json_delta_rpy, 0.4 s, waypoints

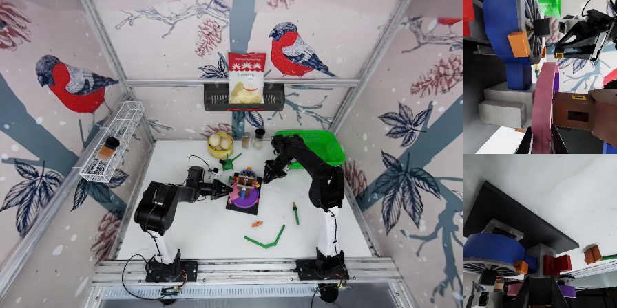R 368 -112 115, -22 43 -88, -86 -51 -3, 19. L 314 70 104, 3 -97 -23, -7 -23 97, 16. Camera -127 74 901, 65 -1 -76, -1 -100 1

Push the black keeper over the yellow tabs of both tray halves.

{"right": {"position": {"x": -7.9, "y": 10.4, "z": -6.3}, "rotation": {"roll": -0.5, "pitch": 1.5, "yaw": -0.4}, "grip": 0.00}, "left": {"position": {"x": 0.1, "y": -0.2, "z": 0.0}, "rotation": {"roll": 0.0, "pitch": -0.1, "yaw": 0.0}, "grip": 0.00}}
